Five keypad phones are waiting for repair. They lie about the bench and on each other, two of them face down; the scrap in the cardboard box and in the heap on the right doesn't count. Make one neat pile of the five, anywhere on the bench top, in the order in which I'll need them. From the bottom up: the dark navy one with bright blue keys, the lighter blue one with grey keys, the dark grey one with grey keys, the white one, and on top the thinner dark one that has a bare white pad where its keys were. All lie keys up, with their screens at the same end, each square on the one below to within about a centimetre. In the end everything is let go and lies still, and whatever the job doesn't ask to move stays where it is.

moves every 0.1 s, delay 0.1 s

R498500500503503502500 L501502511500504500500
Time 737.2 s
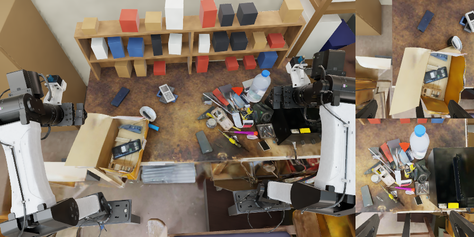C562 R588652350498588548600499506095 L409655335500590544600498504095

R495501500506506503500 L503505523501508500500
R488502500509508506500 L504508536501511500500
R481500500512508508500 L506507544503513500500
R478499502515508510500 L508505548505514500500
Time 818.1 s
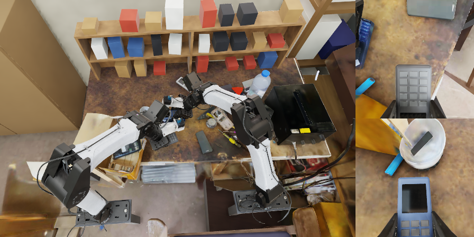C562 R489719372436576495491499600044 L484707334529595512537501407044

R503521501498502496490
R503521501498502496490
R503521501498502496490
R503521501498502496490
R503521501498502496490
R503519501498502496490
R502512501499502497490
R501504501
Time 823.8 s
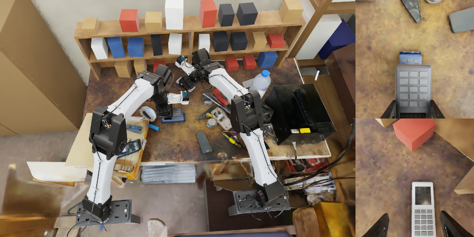C562 R505716421452579540565501576070 L489712371531595500508497400044

R508508509501503499500 L503498506501501497490
R508506508501503499500 L502497505
R507504508 L502497505
R507504508 L502497504
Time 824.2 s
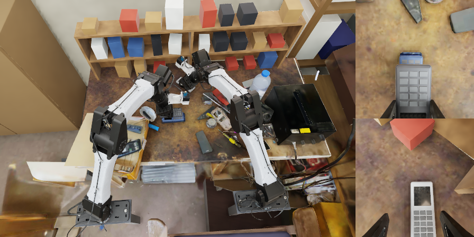C562 R505717421453579540566501575070 L489713371532595500507498400044

R507504507 L502496504
R507504507 L502496504
R507504507 L501496504
R507504507 L501496504
R507503507 L502496504
R507503507 L501496504
R507503507 L502496504
R507503507 L502496504
R507512509 L503503504
R507518509 L503509505501501499490
R507523508 L504514504
R506523507 L503517502
R505516507 L502514500
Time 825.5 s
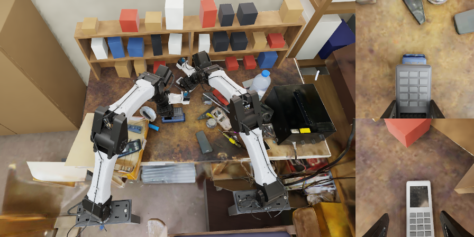C562 R506721422454579540567501574070 L490714373533595501507499400044

R504511507 L502512500
R503509506 L503510501
R503510506 L503511500
R504512505 L503513500
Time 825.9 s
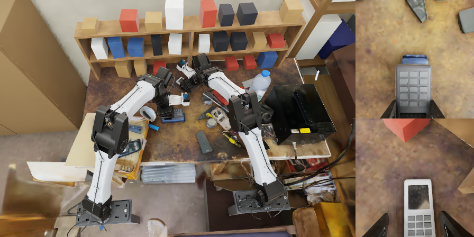C562 R506724423454579541567501574070 L490717373533595501507499400044

R504514505 L503514499
R504513504 L502512499
R504510504 L502509499
R504506504 L502506498
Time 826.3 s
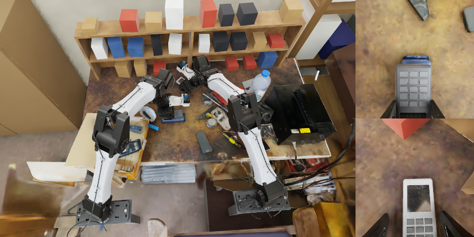C562 R506727423454579541567501574070 L490720373533595502507499400044

R504504504 L502505498
R504504504 L501505498
R504504504 L501504497
R504504504 L501504497
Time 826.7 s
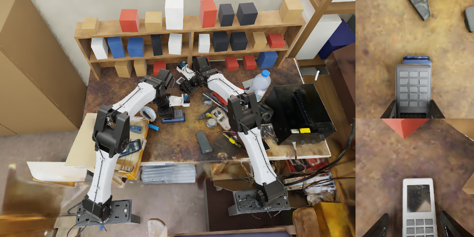C562 R506727423454579541567501574070 L490720374533594502507499400044

R504504504 L501504497
R504504504 L501504498
R504504504 L501504498
R504504504 L501504498
R504504504 L501504498
R504504504 L501504498
R504504504 L501503498
R504503504 L501502498
R503501503 L502500498
R501499503 L502500499
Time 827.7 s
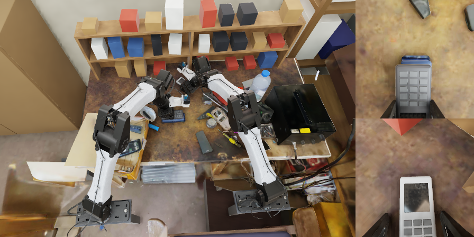C562 R507728424454579541568501574070 L490721373532595501507499400044

R500498502 L502499499
L502499499
L502499499
L502499499
L502499499
L502499499
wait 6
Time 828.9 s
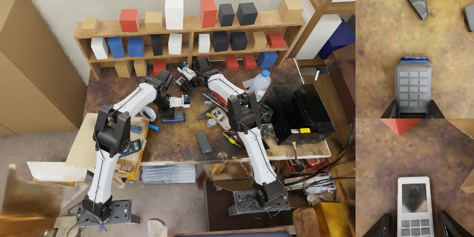C562 R507728424454579542568501573070 L490721373533595501507498400044

R500499500500500501465 L500500500
R500499500500500501465 L500502500
R500499500500500501481 L500503500
R499499500500500501492 L500503500
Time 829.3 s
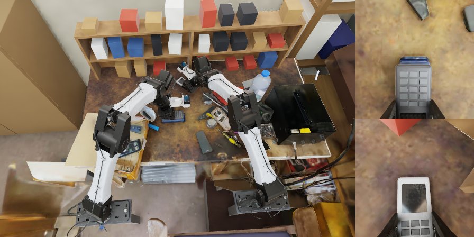C562 R507728424454579542568500573044 L490721373533594501507498400044

R499499499500500501492 L500502501
R499499499500500501492 L500502501
L500502501500499500523
L500502501500499500523
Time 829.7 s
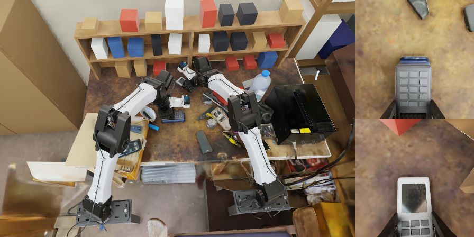C562 R507728424454579542568500573044 L490722373533594501507498400044

L499502500500499500516
L499502500
L498502499
hold
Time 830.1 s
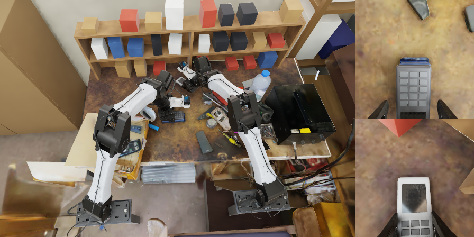C562 R507728425454578542568500573044 L491722373533594501507499400065

R500500498 L497488500
R501500498 L496475500
R500500497 L496460499501495500500
R500500498 L496447500503490498500
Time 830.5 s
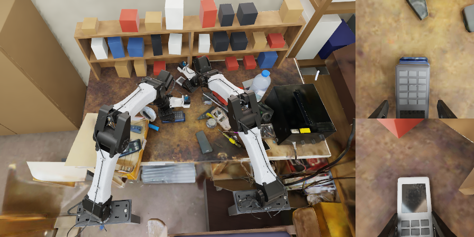C562 R507728425454578543568500573044 L491721373533594500507498400065

R501500498 L495441498504486497500
R501488497 L495432496506481496500
R502476496 L495431494507477494500
R503457489499495499490 L494439489506474494500
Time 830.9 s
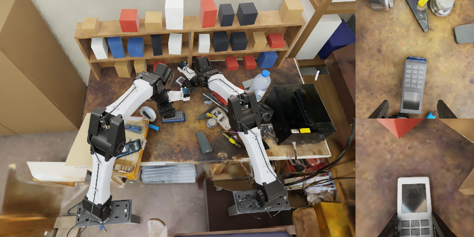C562 R507728425454578543568500573044 L491709373536593505516500401065

R503437481498491498490 L493447489505473493500
R501428474500486498490 L494456493506474493500
R497423470503483500490 L495462497506476492500
R495430466503482500490 L495465499507478493500
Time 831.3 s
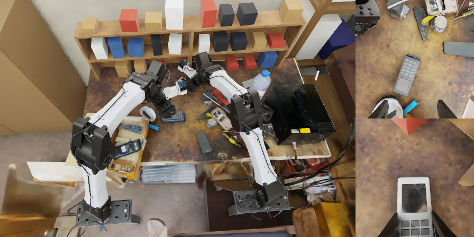C562 R508720420454581536563502578044 L489694366540590516540499408065

R494445459502481500490 L496466500507479492500
R495461453500479499490 L496465499508479491500
R494473453498480499490 L496466500508480491500
R490474451499479500490 L496466499508480490500
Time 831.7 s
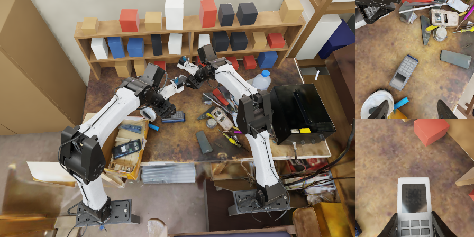C562 R508707410450581529551500586044 L489688363542587524556496417065

R488472448501477502490 L496465500508480488500
R489471452501479503490 L496469500508482489500
R487471453502478504490 L496468500508481488508
R486474453503477505490 L497467499508480487508
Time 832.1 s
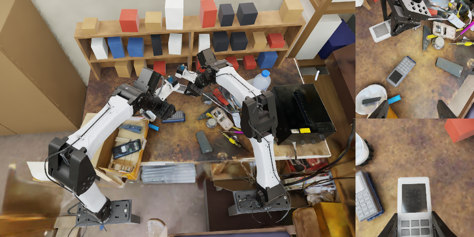C562 R507706398447583519537502593044 L488683360545584531567492426065

R488480457502480504490 L497470500508482488500
R485485454501479504490 L496468500508481486505
R483488454502477505490 L496467500508480485505
R486488461501481505490 L496471502507483487500
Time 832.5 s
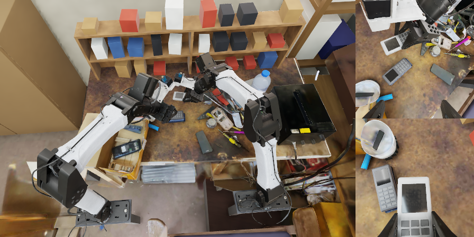C562 R503705386443582508517502598044 L488679356549578540577484438076

R484494469502483506490 L497469501508482485505
R482498477502485506490 L496469500508481482505
R483500481502487506490 L495469495506480480507
R483499485502489506490 L496465495507479477505
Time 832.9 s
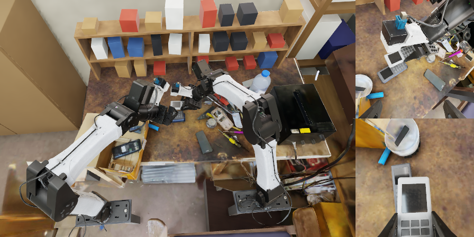C562 R500708379442581500505503600044 L488676353552572546582475448082

R486499487501491505490 L497464497507479476507
R489500489500493504490 L496467497506479475505
R491498490499494503490 L496468498505480474505
R492498490498495502490 L495468498505481473500
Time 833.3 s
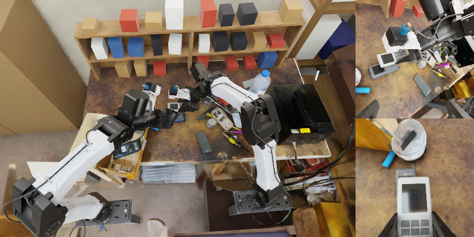C562 R497709377439579499498499600044 L488672347557561555582456464091

R493498490498496502490 L496468497505482472500
R494498491497496502490 L496468497505482471500
R494499491497497502490 L496468497505483471500
R494499491497497502490 L495469498504484470500
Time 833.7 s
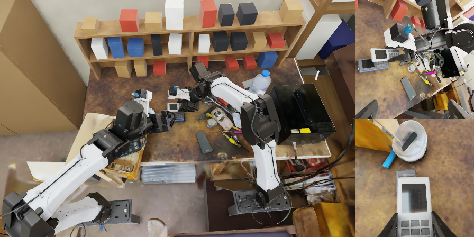C562 R497709377439579499497499600044 L488670343562550561574437477093

R494499491497497501490 L495469498504485470500
R495499491497497501490 L495470498504486469500
R495499491497497501490 L495472497503487469500
R495499491497497501490 L494472497503487468500
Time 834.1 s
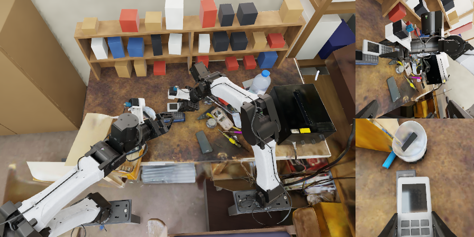C562 R497709377439579499497499600044 L488669339565537566559420487093

R495499491497497501490 L494473498503488468500
R495499491497497501490 L494473498503489467500
R495499491497497501490 L493476499502490467500
R497499494498498501490 L493477499502491466500
